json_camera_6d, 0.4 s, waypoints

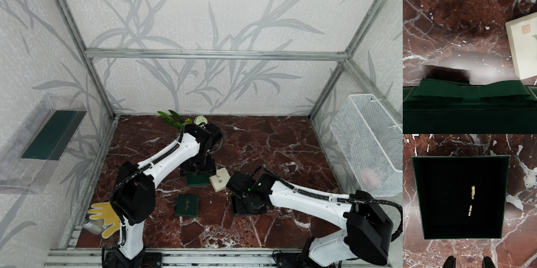R 175 295 809, 0 54 84, 100 -4 3, 23. L -15 162 819, -2 64 77, 100 -5 7, 84. Camera 885, 1 -63 -77
{"right": {"position": [0.175, 0.295, 0.809], "rotation": [-0.050, -0.841, 0.539, 0.999, -0.043, 0.026], "gripper": 0.023}, "left": {"position": [-0.015, 0.162, 0.819], "rotation": [-0.077, -0.769, 0.635, 0.997, -0.046, 0.066], "gripper": 0.084}}

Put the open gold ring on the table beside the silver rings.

{"right": {"position": [0.175, 0.272, 0.854], "rotation": [-0.058, -0.846, 0.530, 0.998, -0.042, 0.042], "gripper": 0.024}, "left": {"position": [-0.015, 0.161, 0.819], "rotation": [-0.080, -0.768, 0.635, 0.997, -0.047, 0.068], "gripper": 0.082}}
